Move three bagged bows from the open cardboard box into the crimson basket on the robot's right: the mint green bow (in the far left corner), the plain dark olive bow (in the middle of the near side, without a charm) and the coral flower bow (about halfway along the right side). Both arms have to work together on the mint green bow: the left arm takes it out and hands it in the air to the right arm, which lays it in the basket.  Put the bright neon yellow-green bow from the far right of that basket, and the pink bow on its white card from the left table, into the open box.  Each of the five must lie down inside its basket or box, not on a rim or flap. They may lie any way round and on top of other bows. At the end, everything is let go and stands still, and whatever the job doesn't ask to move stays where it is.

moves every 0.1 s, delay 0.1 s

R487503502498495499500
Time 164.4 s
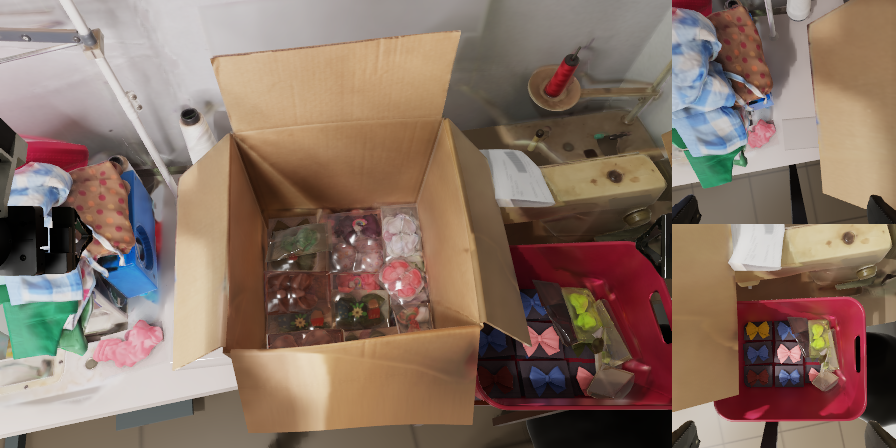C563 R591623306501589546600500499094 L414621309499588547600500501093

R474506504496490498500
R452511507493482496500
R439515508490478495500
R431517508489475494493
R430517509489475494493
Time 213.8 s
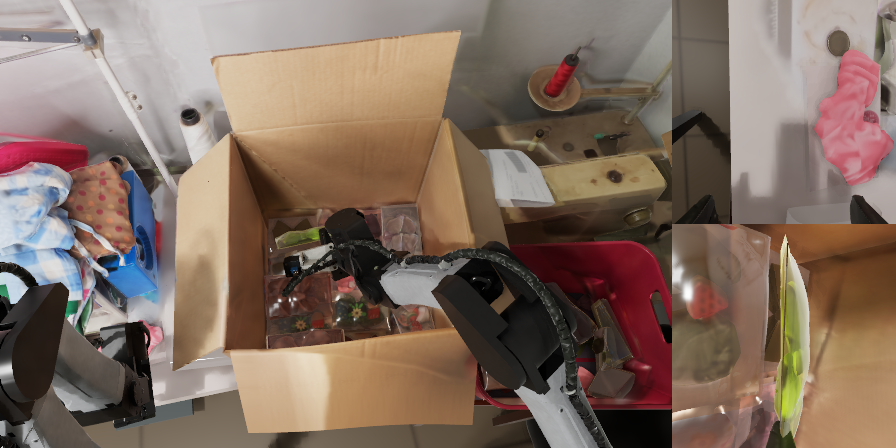C563 R488715352458567561483428568000 L401727284462591519479472594075

R500509501501500501518
R500510501
R501510500
R501508499
R500503500
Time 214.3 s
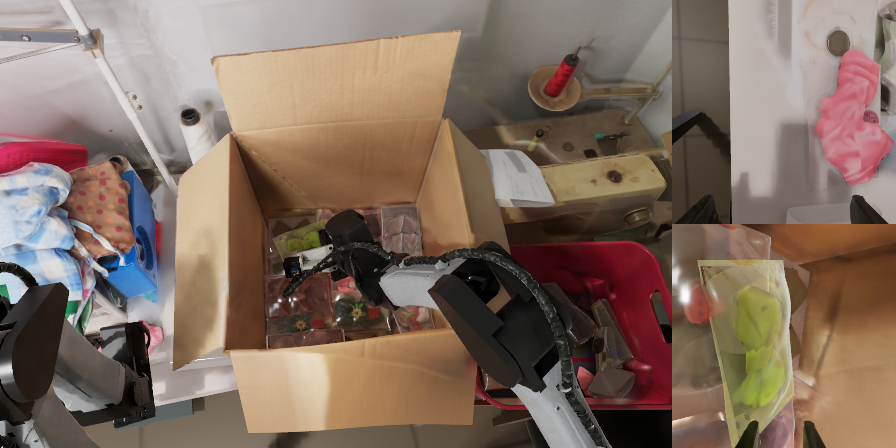C563 R488717352457566561483427567026 L401727284462591519479472594075

hold
hold
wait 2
R505488494
R509475488499500500500
R518460480491509498512
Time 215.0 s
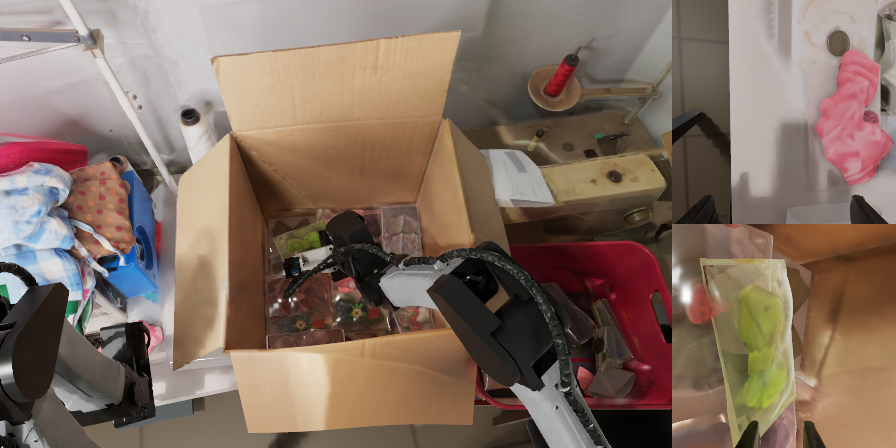C563 R489717352457566561483428567026 L401727284462591519479472594075

R522440479484518498512
R529439480478528496520
R540454477472534494514
R552482469467537490521
R563505460463539487514
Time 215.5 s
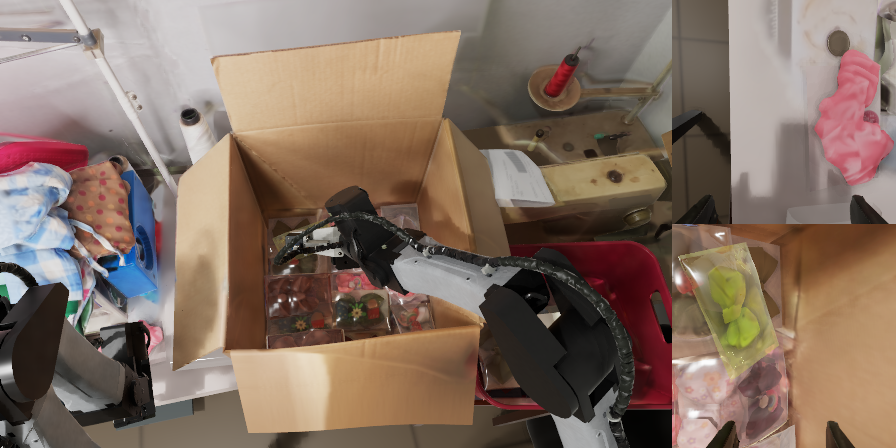C563 R495699349468575558498438579051 L401727284462591519479472594075

R569519455461541485522
R570520459463542485515
R563526464466542485514
R557537462466540484507
R545540462469534484500
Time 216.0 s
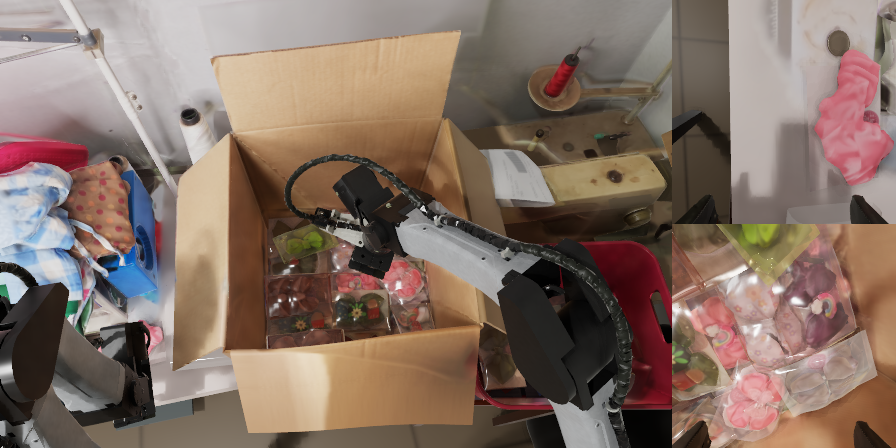C563 R514703341499596528537474589083 L401727284462591519479472594075

R535536465472530486500
R524524471478523489500
R518514476483518491500
R515505478488511493500
R512499480491507494500
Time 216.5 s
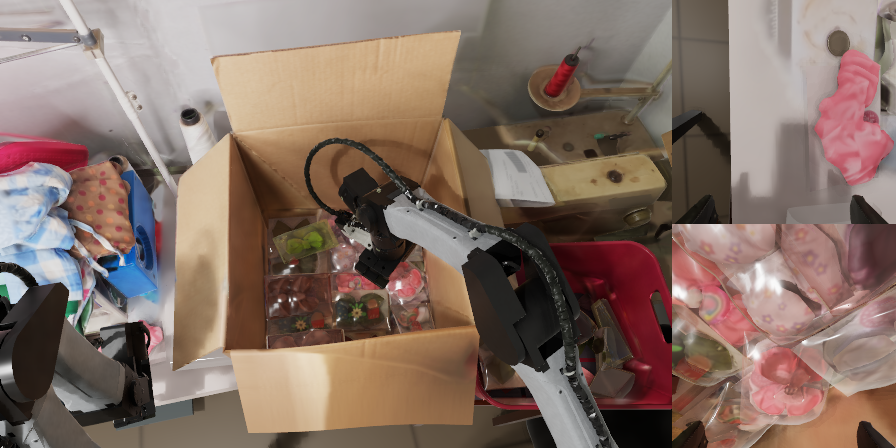C563 R522716337514599503562489578085 L401727284462591519479472594075

R510497482493504495500
R509497484493502495500
R509497486494501496500
R508497486494501496500
R508498488495501496500
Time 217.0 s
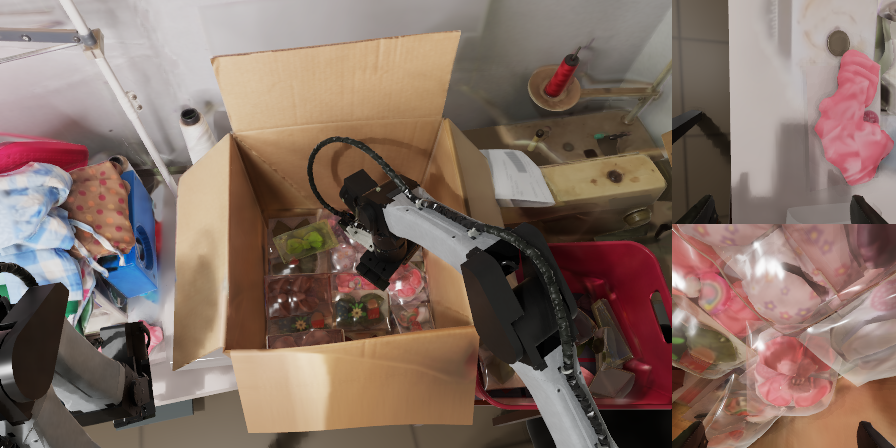C563 R523716335516599499564490576085 L401727284462591519479472594075

R506499491496501497500
R504499494
R502499497
hold
hold
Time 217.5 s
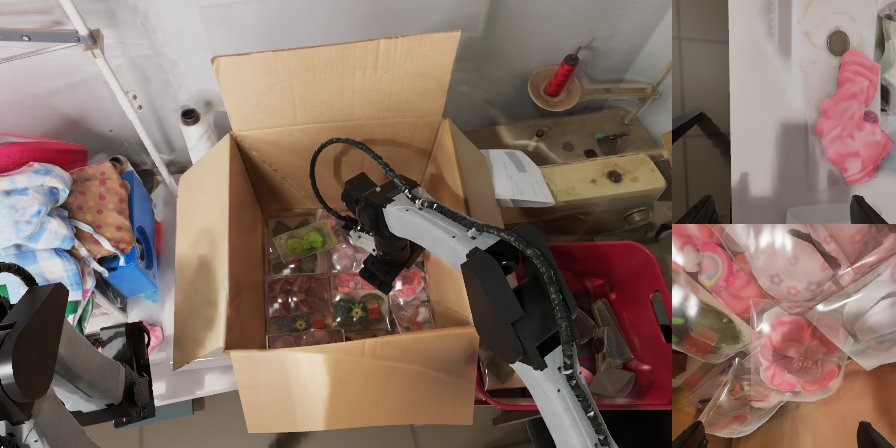C563 R525715332519598494565492576085 L401727284462591519479472594075

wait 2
R500505502504506499500
R502511504506513498500
R503518505510520497500
R505523507512525496500
R506527508514528495500
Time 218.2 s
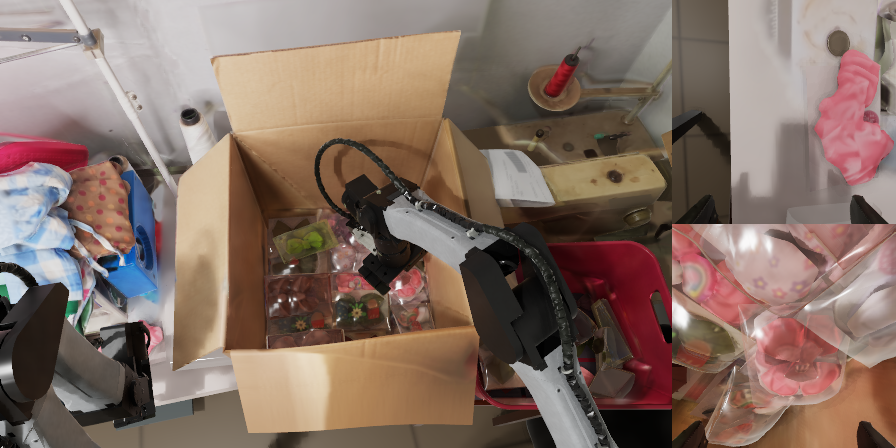C563 R525717332519598496572489569085 L401727284462591519479472594075

R505528509515530495500
R504530508514527495500
R502532507513524495500
R501530505510516497500
R501528504507510498500
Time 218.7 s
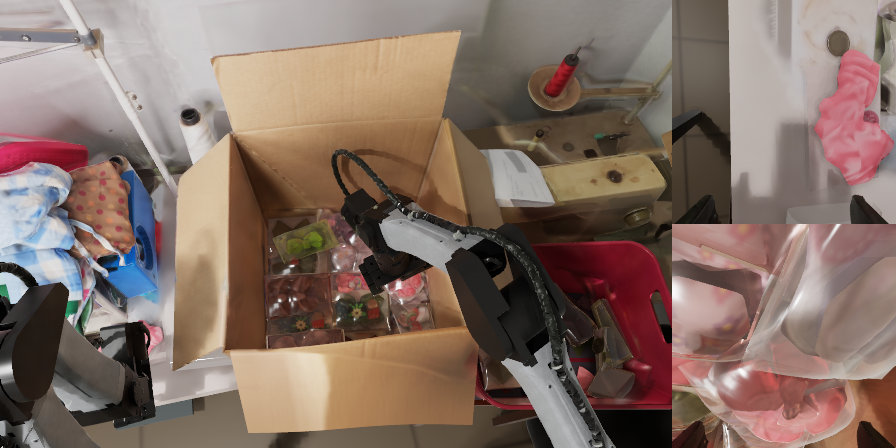C563 R528727334525597501590476537085 L401727284462591519479472594075

R500518505505505499500
R499511505504502499500
R499506504504501499500
R499504504504500499500
R499504504503500499500
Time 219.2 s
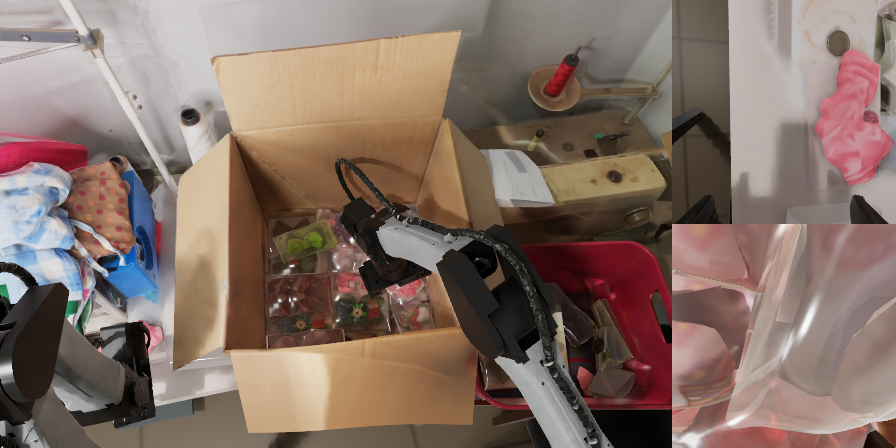C563 R528732334526596503592474531085 L401727284462591519479472594075

R500504503
R500504501
R500503501
R500503500
R500502499
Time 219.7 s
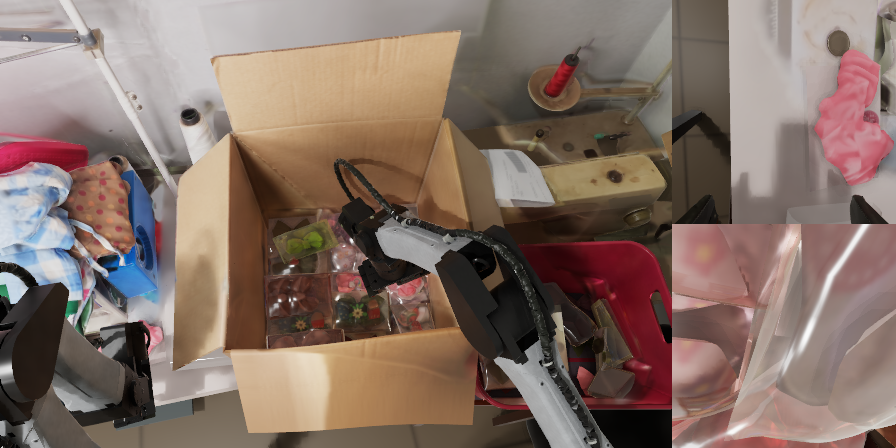C563 R528732335527596505591473530085 L401727284462591519479472594075

R500502499
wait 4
R498500499
R496499498500500502500
R492498498500500503500
R489498497500500505500
R486497496499500506500
R484496496499500507500
R483496495499500507500
R482495495499500507500
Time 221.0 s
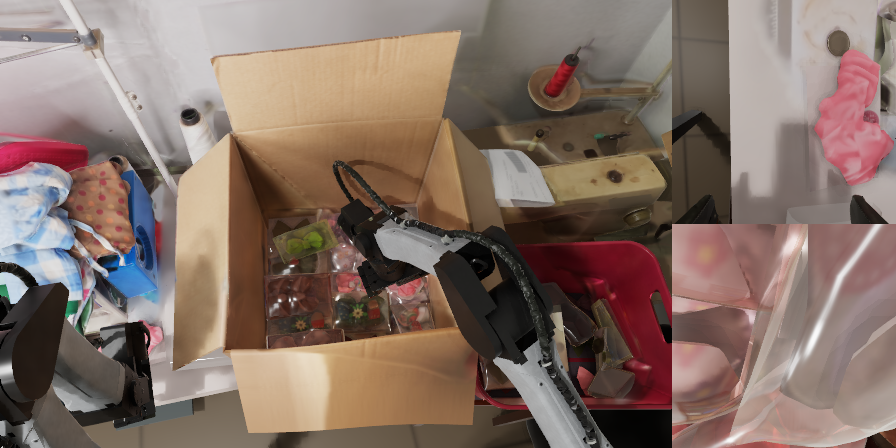C563 R527733335528596506591472530085 L401727284462591519479472594075

R483495495499500507500
R483494495499500507500
R484493496499499507500
R484493496499499507500
R484486496499499507500
R484480496499499507500
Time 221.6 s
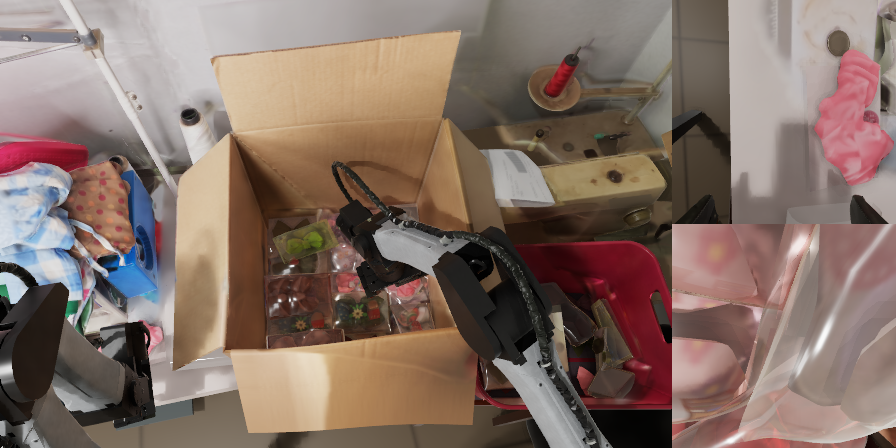C563 R527733335528596506591472529085 L401727284462591519479472594075

R487470496499499507500
R491462499499500507500
R496464501500500506500
R500468505501500505500
R501474504501500504500
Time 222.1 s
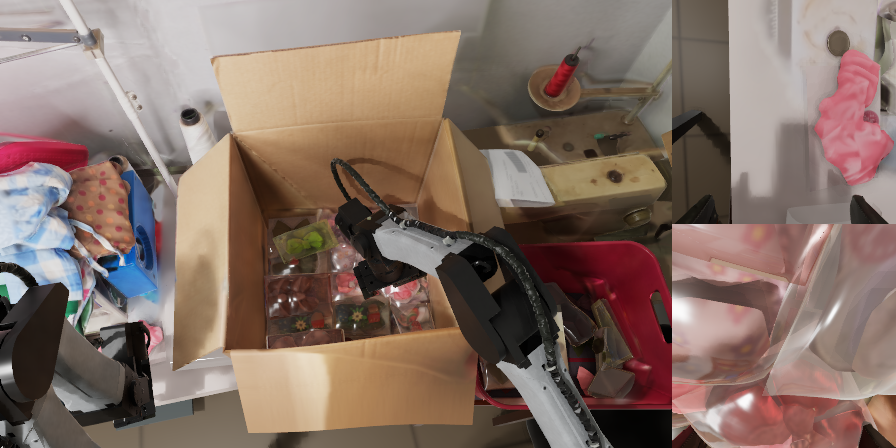C563 R525730333524597504592476530085 L401727284462591519479472594075

R500477505501499503500
R500477506502499503500
R499477507502499503500
R499476508502499503500
R498476509503500503500
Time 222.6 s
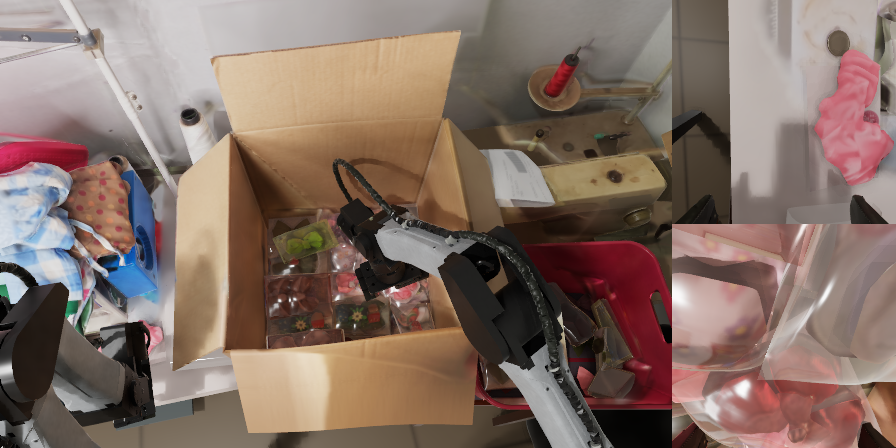C563 R525729332523597503592477531085 L401727284462591519479472594075

R498478508503500503500
R498484505
R499493501
R501502497
R502505496
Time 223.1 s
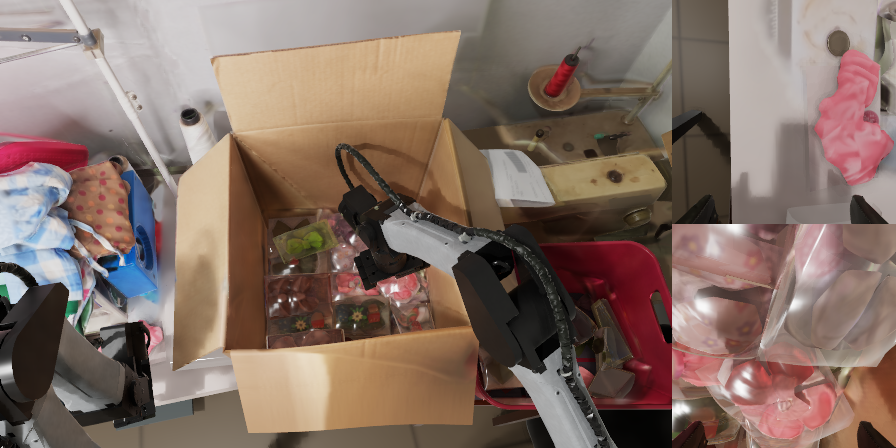C563 R524722335520598507593479530085 L401727284462591519479472594075

R502505497
R501505498
R501504498
R500504499
R500503500
R500503500
R500503500
R500503500
R500503500
R500503500
R500503500
R500503500
R500502500
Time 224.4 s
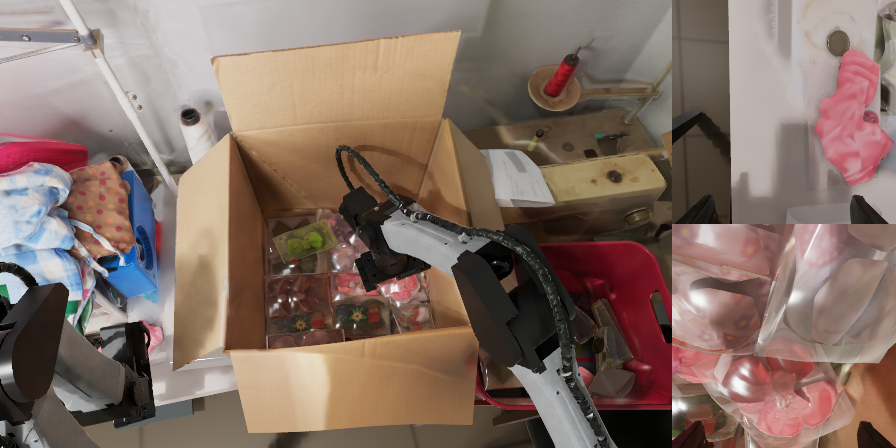C563 R525723334520598505593479530085 L401727284462591519479472594075

hold
hold
hold
R500501500497494498500 L497510502498500503500
R501503500494488497500 L493520503496501505500
R503508499490483496500 L488526507493503508500
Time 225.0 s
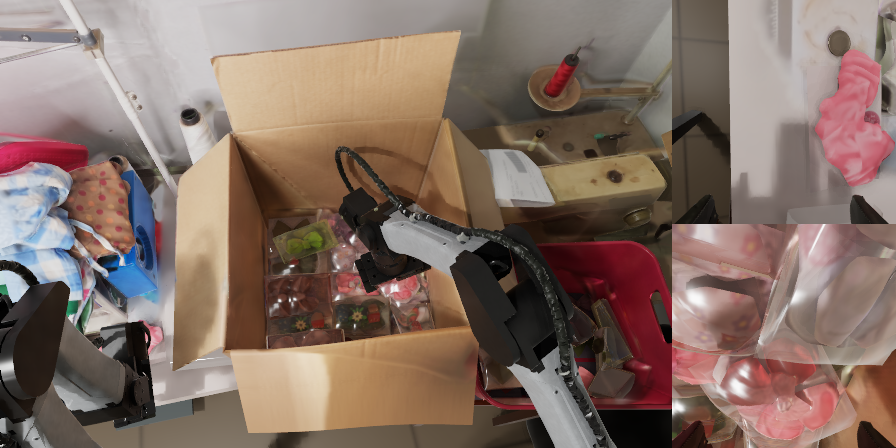C563 R525724334521598505592479532085 L401729284462591517479473594075

R506511495488480494500 L483525512493504510500
R508516494490484495500 L482516517494505511500
R509519493492489496500 L483511514494505510500
R509518495495493497500 L489505505495504508500
R507516498497496498500 L494503497495502505500
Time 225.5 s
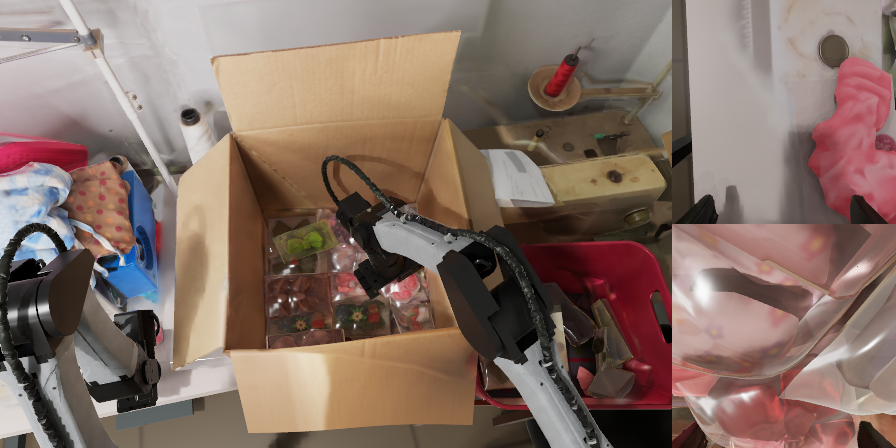C563 R525730333525597499584479550085 L396737290455588513484478596075

R504509501 L497502492495501503500
R502505502 L498502492496501503500
R501502502 L499502491495501502500
R501503502 L500503491496501502500
R501503502 L500502493496501501500
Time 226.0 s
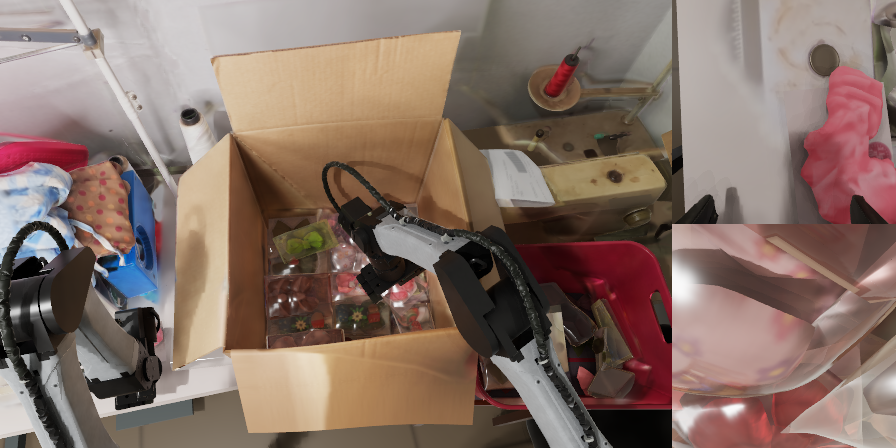C563 R527733333526597498583479552085 L394737290452587512485478596075

R501503502 L500502495497501501500
R501502502
R501502501
R501502500
R500502500
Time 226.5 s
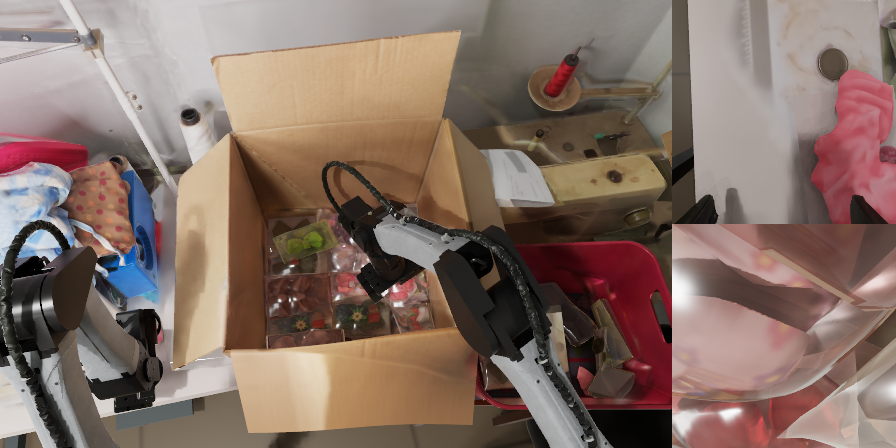C563 R527733333526597498582479553085 L394738289451587510486481597075

R500502499
R500502499
R501502499
R501502499
R501502499
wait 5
L499500502
L498501505499501501500
L497501506
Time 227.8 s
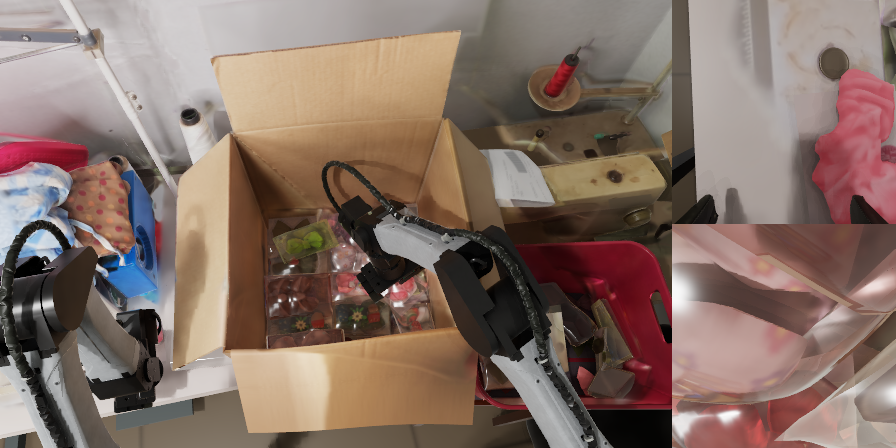C563 R527733333526597499582479553085 L394738289451587510486481597075

R501501499 L495501508499501502500
R501501499 L495501508498500503500
L495501506498500503500
L495500506497500503500
L495500505497500502500
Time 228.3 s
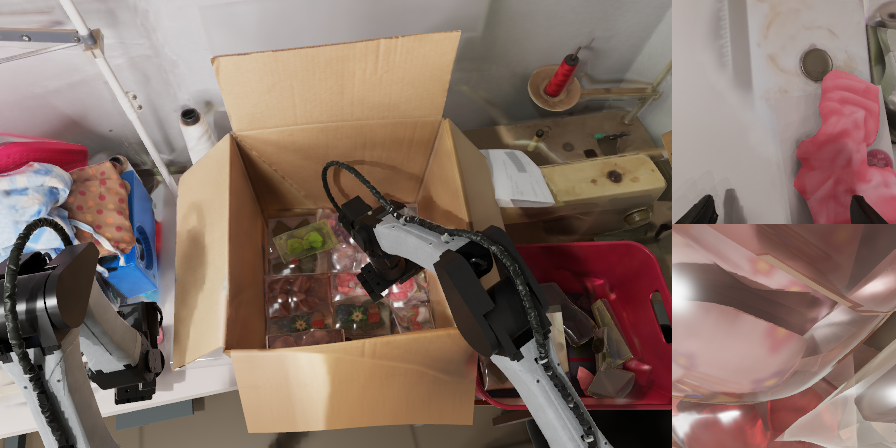C563 R527733333526597499582479553085 L393738292450586509487482598075

L495500505497500502500
L495501506497501503500
L495501505497501503500
L495501504497501503500
L494500505498501503500
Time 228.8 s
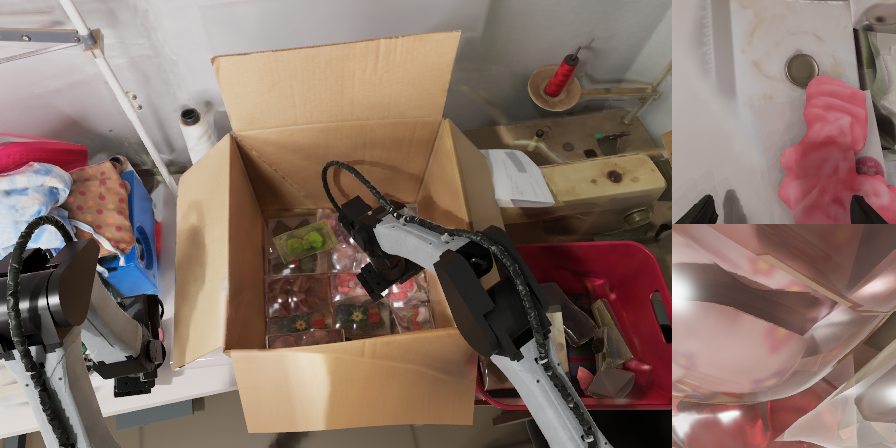C563 R527733333526597499582479553085 L392739295448585507488484598075

L494500506498500503500
L494500506498500503500
L494501507497500503500
L494501507497501503500
L495501505497501502500
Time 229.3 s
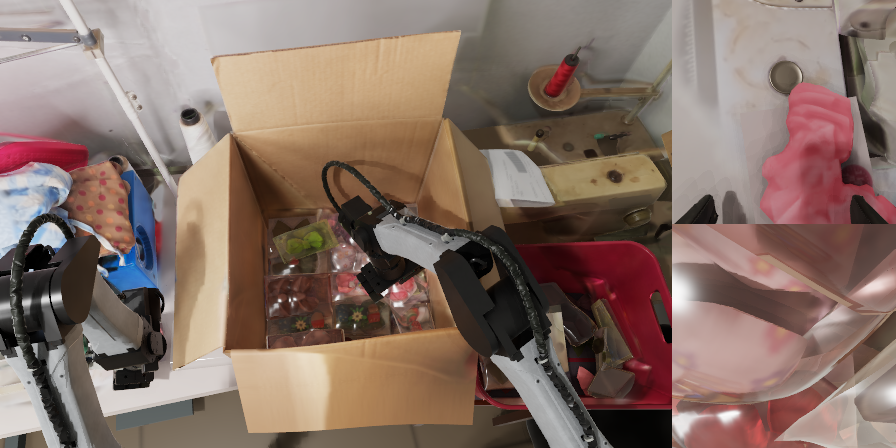C563 R527733333526597499582479553085 L390739298446584506489486598075

L495501505497501502500
L495502504497500502500
L495503504497500502500
L494504503497500502500
L494505502496500502500
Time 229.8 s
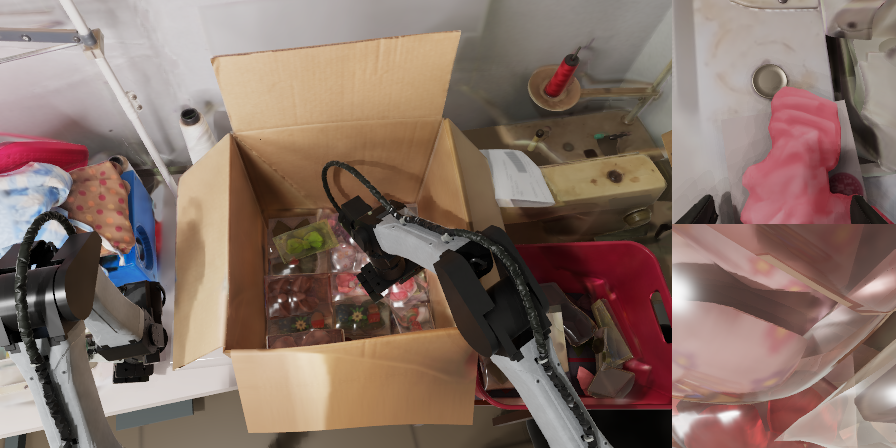C563 R527733333526597499582479553085 L389741300444583504490488599075

L495505502497500502500
L495505502497500502500
L495506501497500501500
L496505501
L496506501497500500500
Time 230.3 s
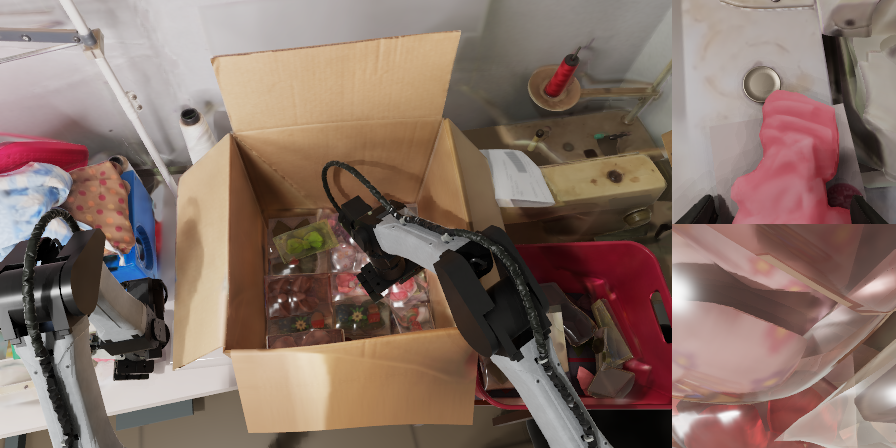C563 R527733333526597499582479553085 L388743301443582502491491599075

L496508500
L497508500
L499507499
L500500500500500500500
hold
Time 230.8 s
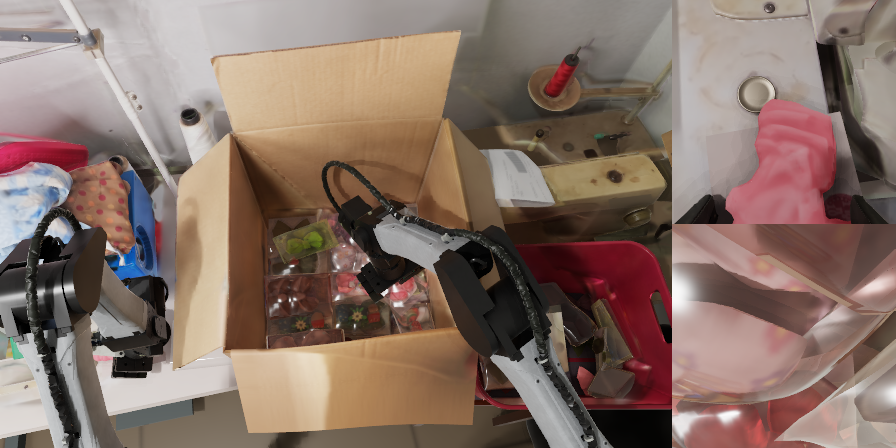C563 R527733333526597499582479553085 L386743302440580500493494600075

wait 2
L500501497498499498500
L501502495496498496500
L501503495495498496494
L501503495496498496494
R501502499500500500471 L502503495497499496460
R501502499500500500471 L502503494497499496462
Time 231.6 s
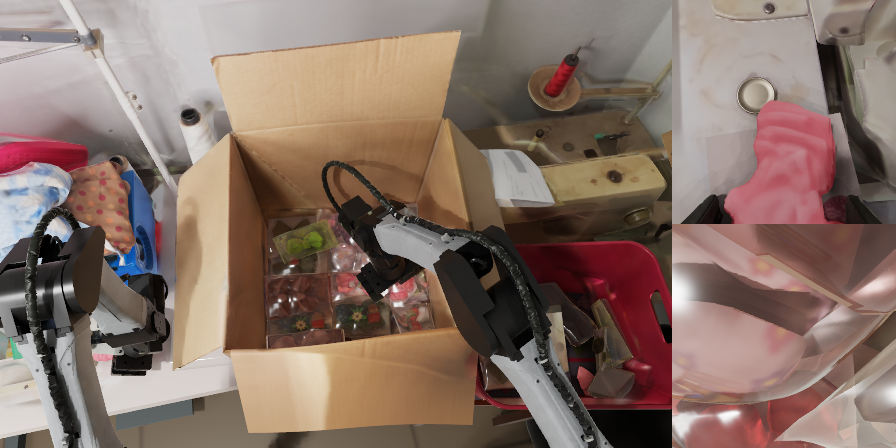C563 R527733334527596499582478553079 L386743302441580498492497600062

R497502496499500502484 L503503494497499496479
R496502495498500502486 L503503495498499496485
R496502494498500502486 L503503496498499497485
R496502494498500502486 L503502496499499497485
R496502494 L502502496
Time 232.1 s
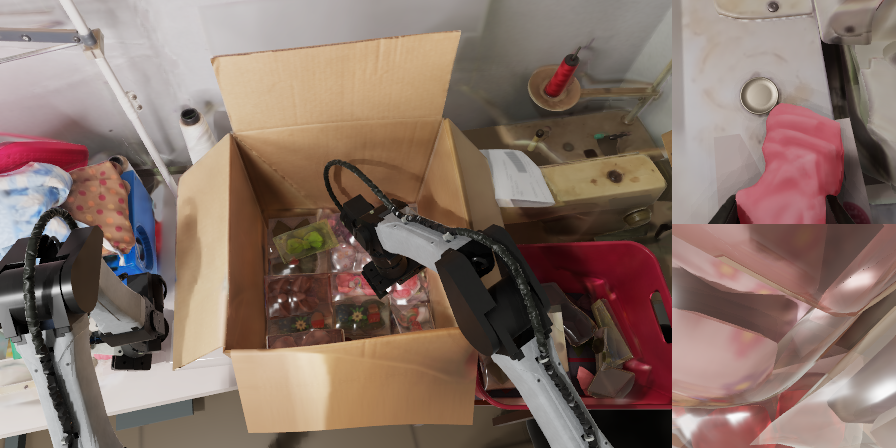C563 R528733334528596500582477552072 L386743301442581497491498600048

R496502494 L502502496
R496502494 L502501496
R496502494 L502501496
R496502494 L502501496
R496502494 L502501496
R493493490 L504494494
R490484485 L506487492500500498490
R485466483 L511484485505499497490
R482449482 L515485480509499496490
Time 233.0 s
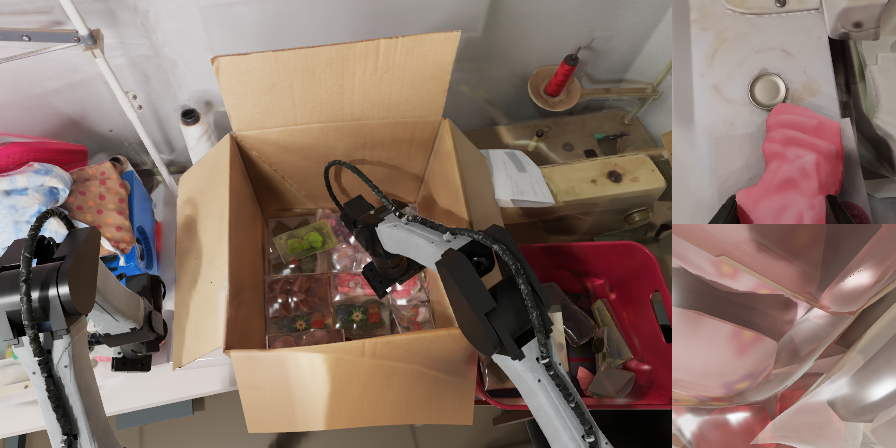C563 R528733334527596500582477552072 L387742299445583496491499600047

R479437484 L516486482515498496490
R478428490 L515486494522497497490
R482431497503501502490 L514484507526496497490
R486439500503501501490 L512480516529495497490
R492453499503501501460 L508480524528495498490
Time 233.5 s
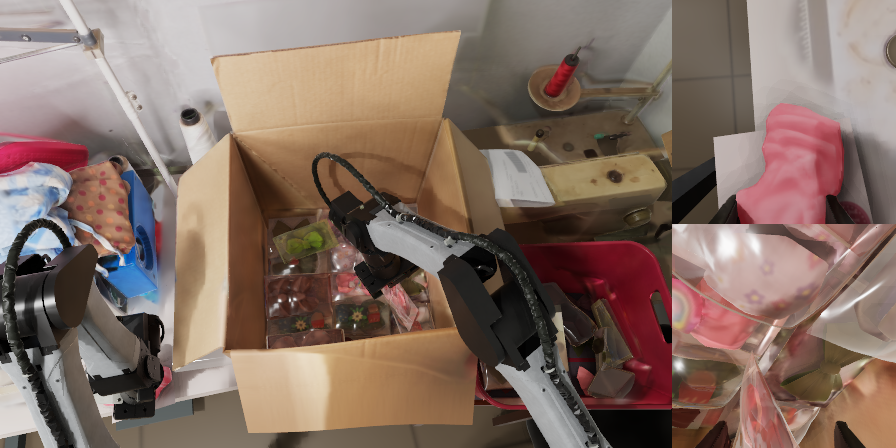C563 R523722330526596496582480553058 L396740279455589496486498599047

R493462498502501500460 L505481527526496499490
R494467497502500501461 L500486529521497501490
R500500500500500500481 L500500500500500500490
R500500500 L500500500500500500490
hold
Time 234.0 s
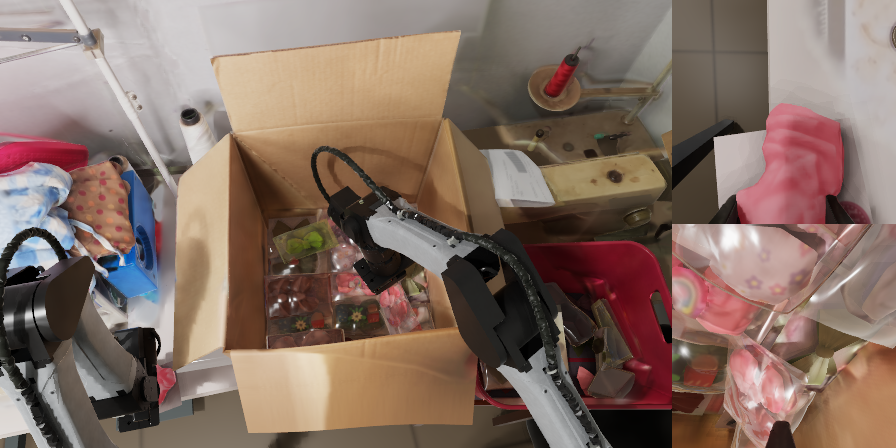C563 R523720329526596495583480553000 L401737277462592504482488598047

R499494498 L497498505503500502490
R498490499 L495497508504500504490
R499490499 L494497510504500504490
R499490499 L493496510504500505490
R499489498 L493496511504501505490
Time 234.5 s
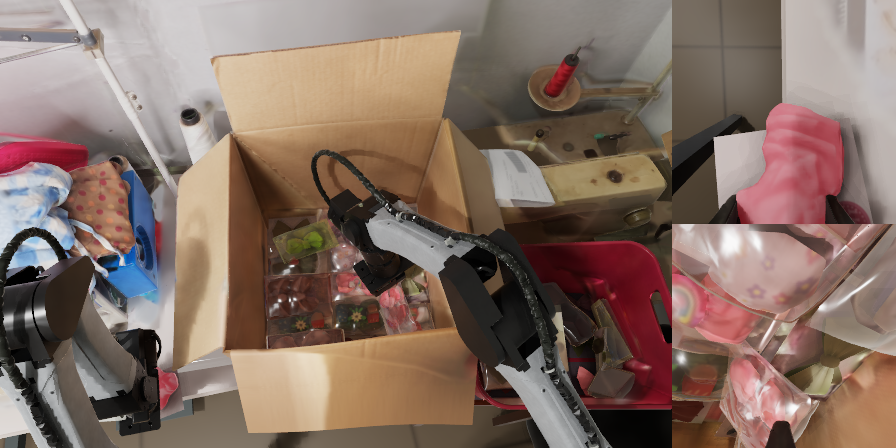C563 R523722329526596495583480553000 L402738276464593502481491598047

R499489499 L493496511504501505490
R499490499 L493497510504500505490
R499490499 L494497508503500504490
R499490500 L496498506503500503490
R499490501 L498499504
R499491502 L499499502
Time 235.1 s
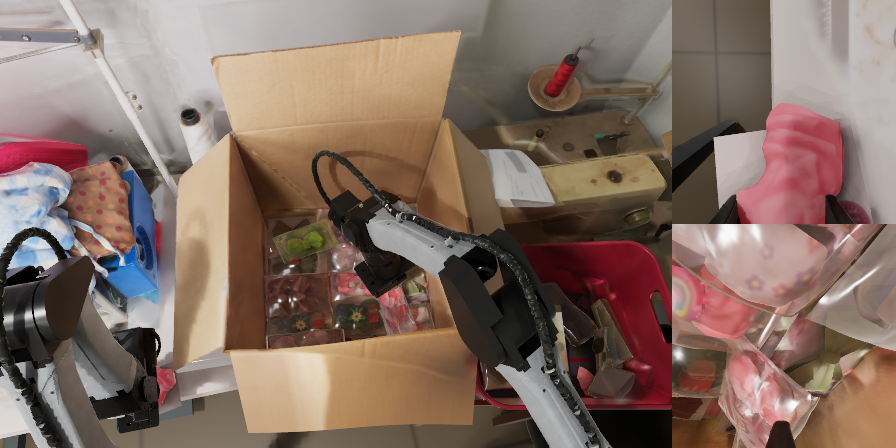C563 R523721328527596494582480553000 L400737277461592504482488597047

R499493503
R499497502
hold
hold
hold
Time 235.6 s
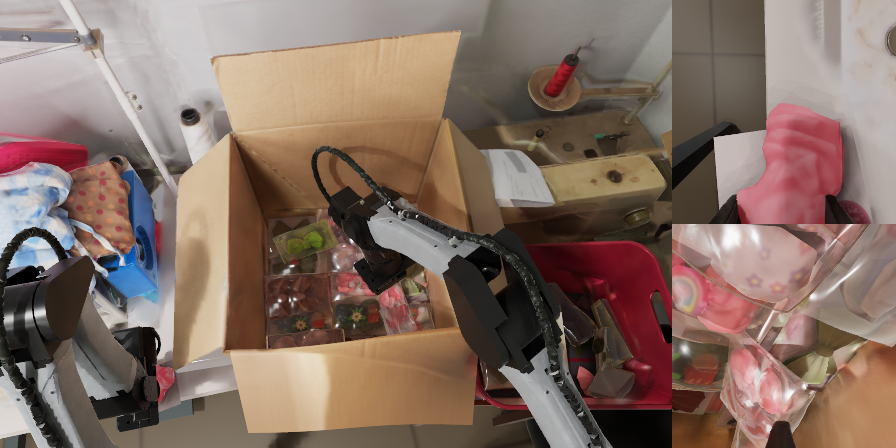C563 R523719329526596495583480553000 L400737278460592505482486597047

R501493497502506501519 L501498504501500499490
R501485494505511503519 L500495510504500500490
R502481489508518505531 L500493516507500500490
R499479490511522508518 L500490522509499500490
R496486490513524510519 L500490522509499500490
R494494489513524511510 L500491521509499499490
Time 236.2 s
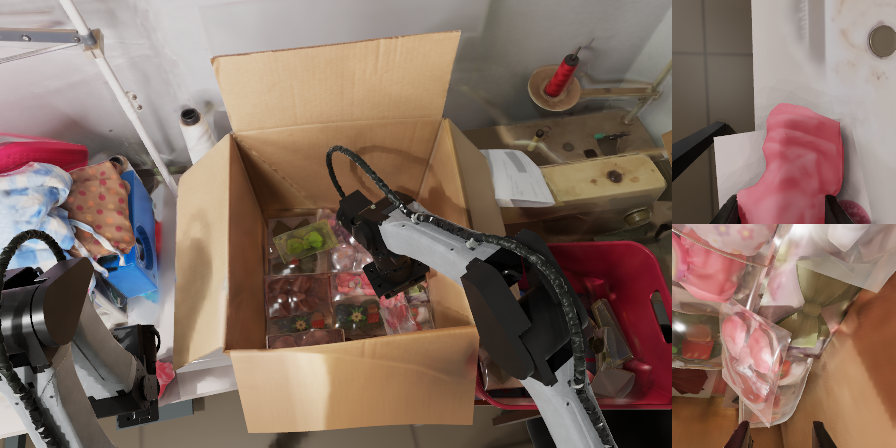C563 R527713324525597496590479539038 L400735281460591509482482597047

R493501492511521510510 L500494514506499499490
R490502496510517509505 L501497510505499499490
R488502503508512508500 L501497509504499499490
R488501505506507506500 L501498508504499499490
R489501506505504505500 L501498508503499499490
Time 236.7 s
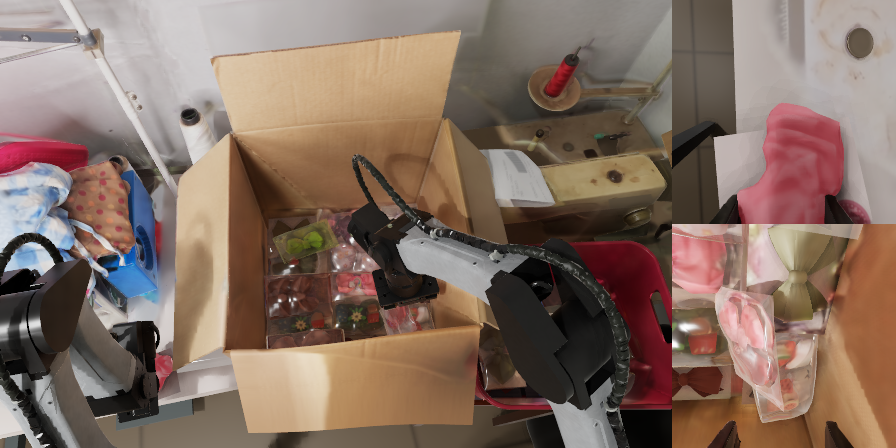C563 R528712319519598501597481518049 L400734283459590512482479596047

R490501504503502504500 L501498507503499499490
R492501503502502504500 L501498507503500499490
R493501503502501503500 L501499504
R494501502502501503500 L501499503
R496500501 L501500502
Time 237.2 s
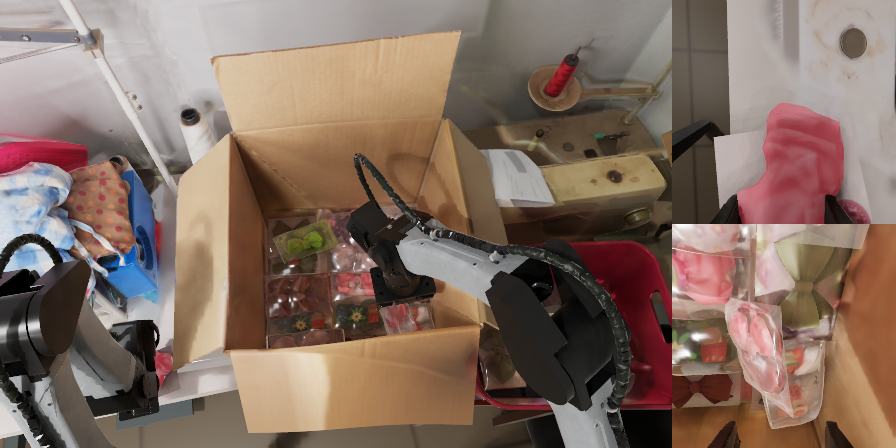C563 R527712320517599503597483515049 L400733284459590514481477596046

R497500500
hold
hold
hold
hold
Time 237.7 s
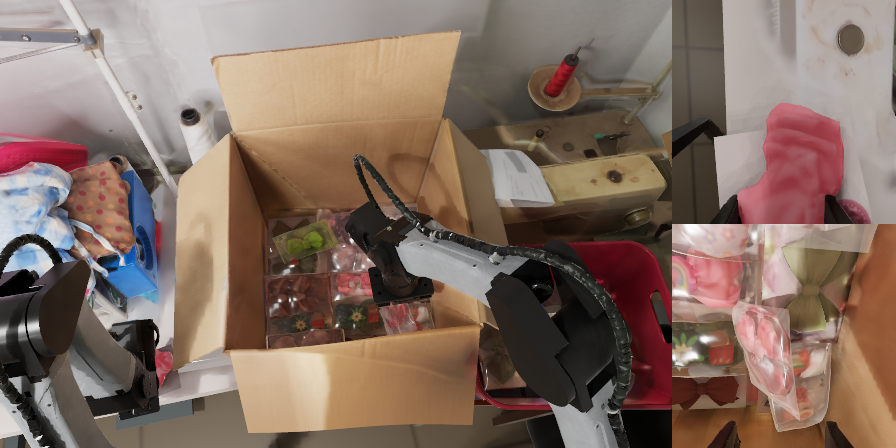C563 R525712320515599504598485514049 L400733285460590515481476595046

R499512501500496502510
R498524501499493504510
R498535501499492505510
R498542502499492504505
R499545501499494502500
R502546500498496500500
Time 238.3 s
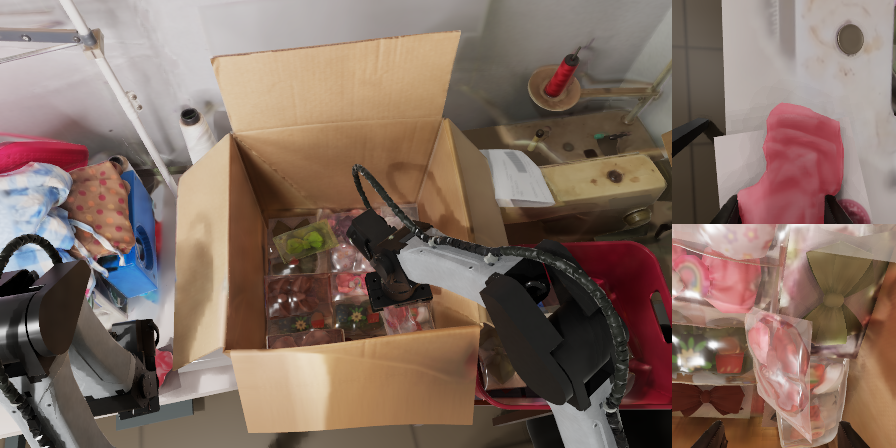C563 R523718320509599506597490520063 L400733285460590515481476595046

R504540499498497500500
R504535499498498499500
R505527499
R506522498497499499500
R507517497497499498500
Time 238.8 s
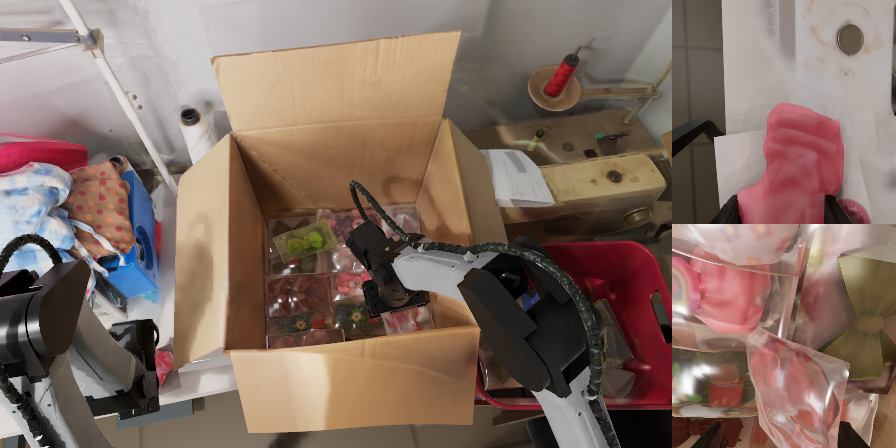C563 R523726321508599507597491522063 L400733285460590515481476595046

R507516497497499498500
R508516496497499498500
R508516497497499498500
R507513496497499498500
R505509497
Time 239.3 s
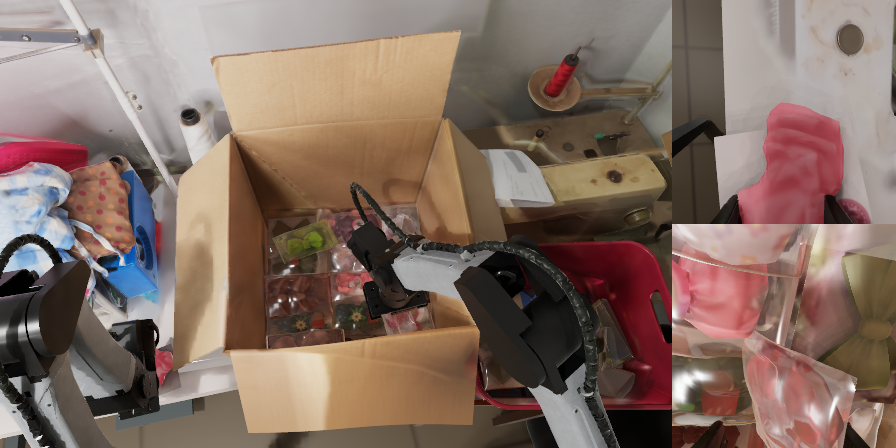C563 R523729320508600505597491523063 L400733285460590515481476595046

R501503498
hold
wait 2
R495500499
R492500499
R488499499501500500485
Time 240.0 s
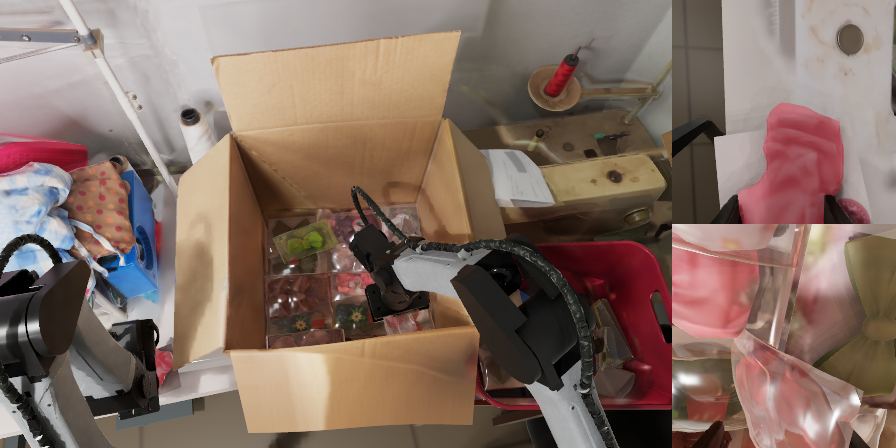C563 R524731320509600504597490524063 L400733285460590515481476595046

R484498499501500500485
R483497497501501500477
R486497497500501500485
R492498496499502499474
R495499497499502499481
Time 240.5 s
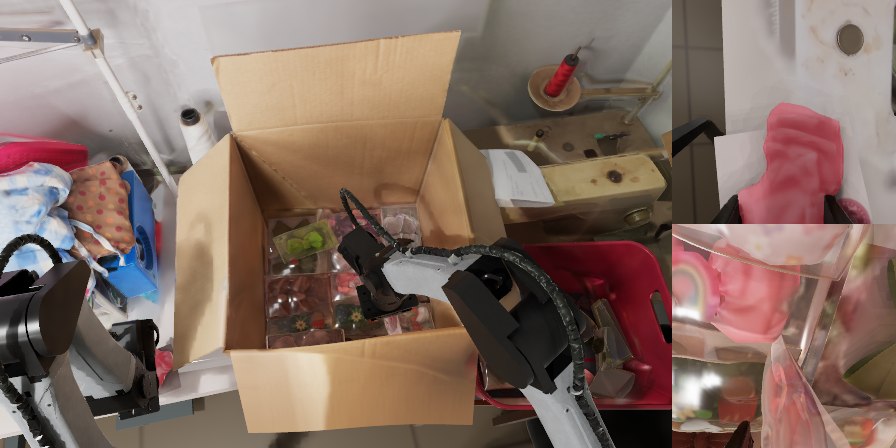C563 R520731320508600506596491525035 L400733285460590515481476595046

R497499497499502499474
R498499497499502499484 L500500499499500500462
R498499497499501499490 L500500499500500500467
R498499498499501499491 L500500499499500500487
R497499498500501500491
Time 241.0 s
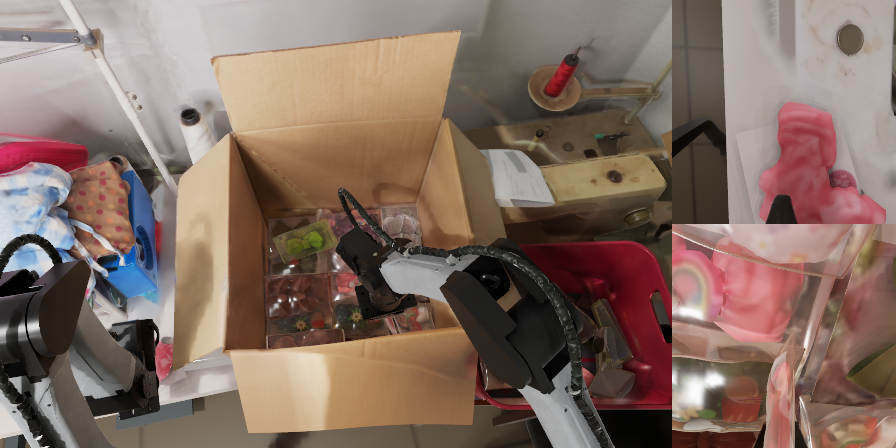C563 R519731320508600505597491524010 L400733285460590515481476595000

R498499498
R499499498
R500498499
R501497499
R500487500
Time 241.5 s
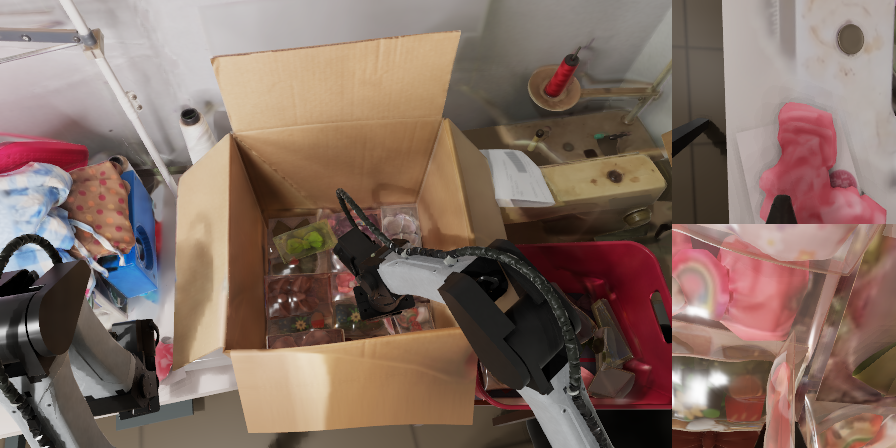C563 R518731319508600505597491523010 L400733285460590514481476595000

R499476500
R496461502
R491447506
R488440511503500502491
R488441512503500502491
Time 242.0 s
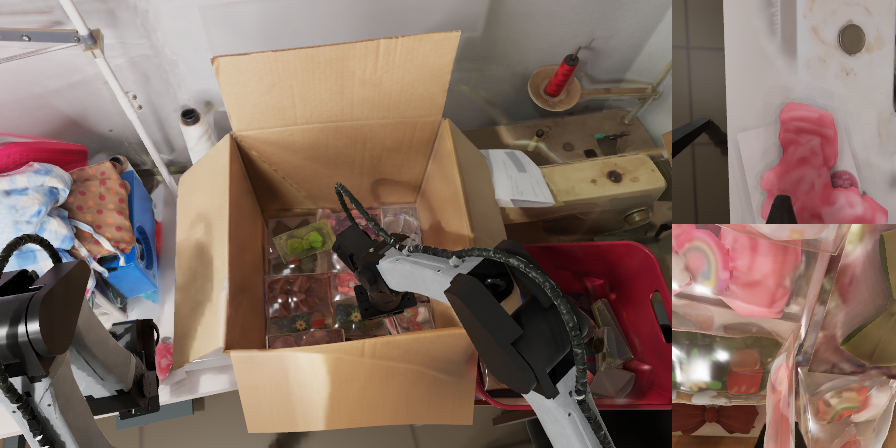C563 R518724318510599502597490523010 L400733285460591514481477595000

R493453508
R497464503
R500475500
R500480501
R498482503
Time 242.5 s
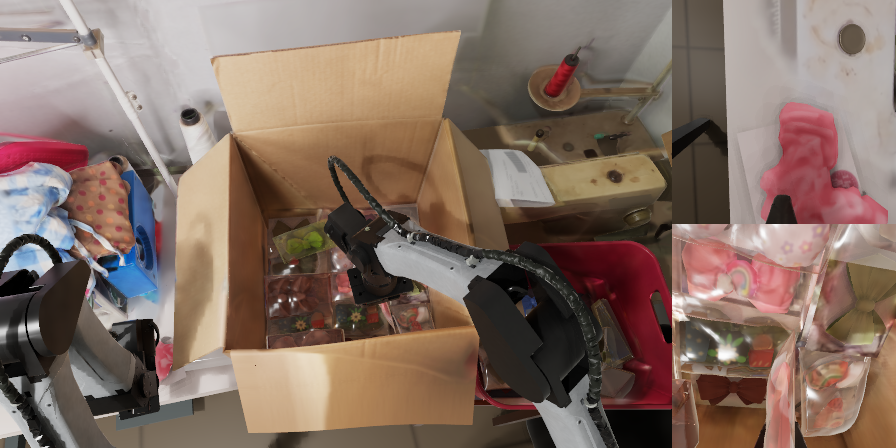C563 R516713320510599502597489523010 L400733285460591514481477595000

R497483505503500502491
R496483506504500503491
R495483507504500503491
R496484507504500503491
R497490505503500502492
